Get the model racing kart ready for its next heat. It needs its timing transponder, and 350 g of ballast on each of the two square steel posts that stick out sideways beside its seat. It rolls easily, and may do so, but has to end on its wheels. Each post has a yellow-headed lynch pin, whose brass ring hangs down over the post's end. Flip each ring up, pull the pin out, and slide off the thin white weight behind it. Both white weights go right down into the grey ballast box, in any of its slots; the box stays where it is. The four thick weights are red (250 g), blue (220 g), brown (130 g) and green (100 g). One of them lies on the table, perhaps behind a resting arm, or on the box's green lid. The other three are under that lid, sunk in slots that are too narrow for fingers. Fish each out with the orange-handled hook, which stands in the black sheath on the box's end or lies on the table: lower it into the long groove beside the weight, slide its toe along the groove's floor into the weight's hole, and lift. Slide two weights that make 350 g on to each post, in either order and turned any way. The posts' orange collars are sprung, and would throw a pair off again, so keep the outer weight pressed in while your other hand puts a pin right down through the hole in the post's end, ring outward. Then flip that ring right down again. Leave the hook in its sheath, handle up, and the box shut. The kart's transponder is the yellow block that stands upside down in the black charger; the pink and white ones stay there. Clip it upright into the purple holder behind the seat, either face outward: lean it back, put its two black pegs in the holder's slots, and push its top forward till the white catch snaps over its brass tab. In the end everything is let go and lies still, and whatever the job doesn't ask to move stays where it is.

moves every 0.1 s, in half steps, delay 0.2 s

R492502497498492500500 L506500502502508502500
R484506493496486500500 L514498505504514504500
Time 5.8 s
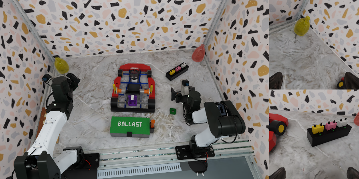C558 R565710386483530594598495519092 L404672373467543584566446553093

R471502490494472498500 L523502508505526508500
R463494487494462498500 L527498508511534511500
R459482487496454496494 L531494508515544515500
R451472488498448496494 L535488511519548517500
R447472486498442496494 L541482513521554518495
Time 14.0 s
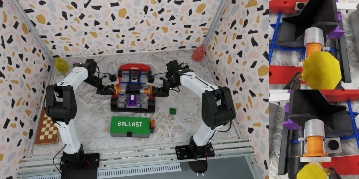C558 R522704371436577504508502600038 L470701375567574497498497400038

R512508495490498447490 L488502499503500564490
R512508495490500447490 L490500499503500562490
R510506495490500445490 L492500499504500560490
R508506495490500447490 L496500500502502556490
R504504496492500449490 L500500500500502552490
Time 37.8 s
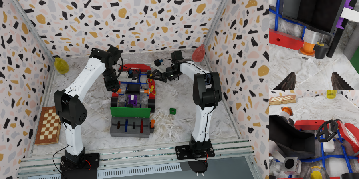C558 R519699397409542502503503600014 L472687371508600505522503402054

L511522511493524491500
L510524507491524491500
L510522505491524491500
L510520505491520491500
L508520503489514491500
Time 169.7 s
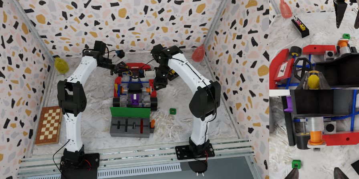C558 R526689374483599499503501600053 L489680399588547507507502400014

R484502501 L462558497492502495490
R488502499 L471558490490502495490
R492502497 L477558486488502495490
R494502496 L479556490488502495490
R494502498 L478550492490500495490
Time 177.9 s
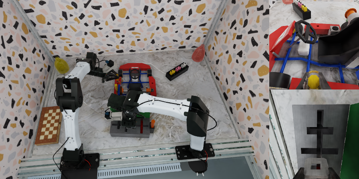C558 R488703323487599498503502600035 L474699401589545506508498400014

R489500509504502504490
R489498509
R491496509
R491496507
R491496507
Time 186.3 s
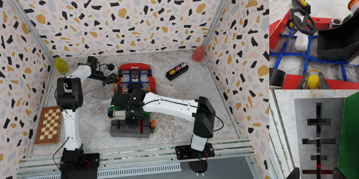C558 R492697323485599500505501600050 L474706400589545507509497400014

R566430499498498500500 L498512500
R570434503498498502500 L498508500
R572442505 L498506500
R577460514500496502505 L498504500
R581474520500496502505 L498504500
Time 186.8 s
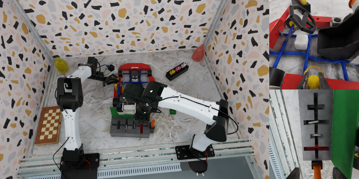C558 R503683324481598501506500600050 L474708400589545507509498400014

R581488522500496502500 L498504500
R578512524498494500500 L498504500498500498523
R572534525496494500500 L498504500498500498523
R570546531496494500500 L498502500500500498518
R560552534498492504500 L498496500
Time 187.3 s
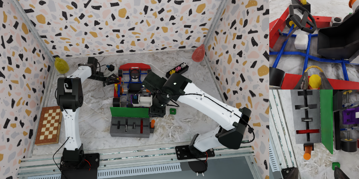C558 R519678330476597504509498600054 L474708400589545507509497400027

R552554536502492506500 L498492502
R548556536501490508500 L498490502
R543558537503490508500 L500490502
R543560539503490508500 L500490500
R541562537503490508500 L502490500
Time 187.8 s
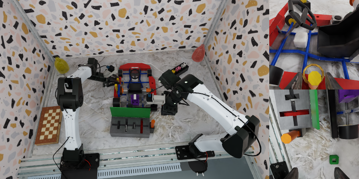C558 R534688336475597503512500599054 L474710400589545507509496400035

R524542526504490506500 L502490500
R522544526504490506500 L494486498500500500500
R528548528504492506500 L486480495498500500500
R542564529500494506500 L480474495
R531548520500494504500 L484474497
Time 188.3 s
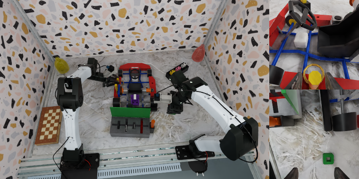C558 R542698343472596505512499599054 L473709400589545507509497400035

R527552520498492506505 L482450497498498500500
R530560522496494506505 L480428495498494502500
R541570521494496506500 L476412494498492504500
R537564517494498504500 L487390487500488506500
R527552512496494504500 L499380482499484508500
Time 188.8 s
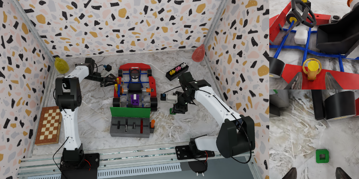C558 R551707348470595506514498599059 L469707399589545507511493401035

R521548512496494506500 L510382473495480510500
R514538505494494506500 L510420477493484510500
R510532499492496503500 L514436479491482511500
R504526494492496503500 L520442475487480513500
R507528492492498503500 L522432468487476517500
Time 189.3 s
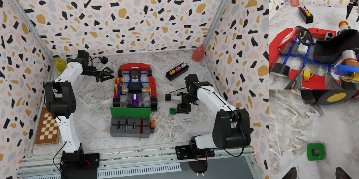C558 R557715351470595506515498599059 L468688396588546514519494402035

R505526488490498503500 L518434479493480514500
R501522486490498503500 L518428479497476514500
R497518486490496503500 L520434475493470516500
R497518486490498503500 L524432468489466517500
R497518486488498503500 L520442477495474516500
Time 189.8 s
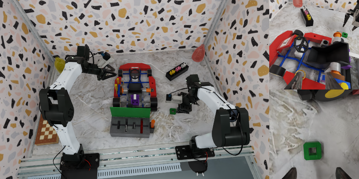C558 R559716353469595508514497599059 L472676391584551520530488405035

R497518484488498503500 L522442476495468516500
R497516486490498503500 L524450472493462518500
R499508490494500502500 L524450468491460517500
R498502496 L535446458493456518500
L537452457493450520500
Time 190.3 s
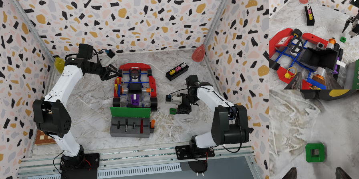C558 R558719352468595504513500599059 L478666383576559527544485411035

L524470468493452518500
L525486466491450517500
L523502464489444517500
L514506473491450515500
L518506467493450516505
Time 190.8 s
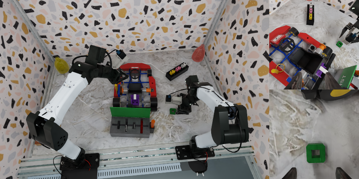C558 R558719352468595504513501599059 L488659373564567537560485422035

L518508467495446516505
L512510471497448514500
L519516463497450514500
L515520465497448512500
L512522469499448512500
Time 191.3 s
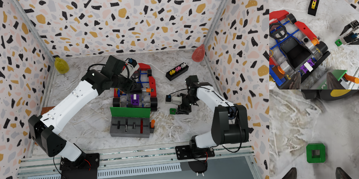C558 R558719351468595504513501599059 L498664362550577541575485436040

L517530465497448514500
L517538465497448514500
L518548467497448516500
L507532486501456512500
L507528486503458512500
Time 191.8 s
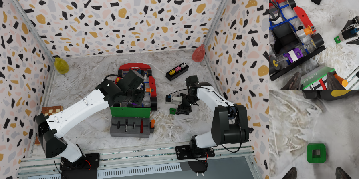C558 R558719351468595503513501599059 L505670351537582544586487451040

L511524481505458510500
L522528470503456512500
L518520475505464510500
L516520477507464511500
L512518477507462511500
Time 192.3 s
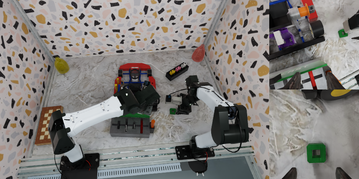C558 R558719351468595503513501599059 L511682341520588542595493469040

L518518473509464511500
L516516475509470511500
L507512482509472511500
L503504490511476509500
L502500496514478507500
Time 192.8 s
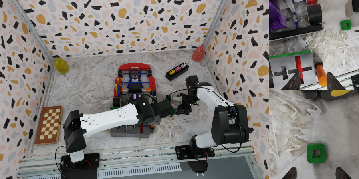C558 R558719351468595503513501599059 L517689331509591540598497482040

L500500498514482507500
L502498498516484507500
L502496502516486507500
L502496504516488507500
L500496506516490507500
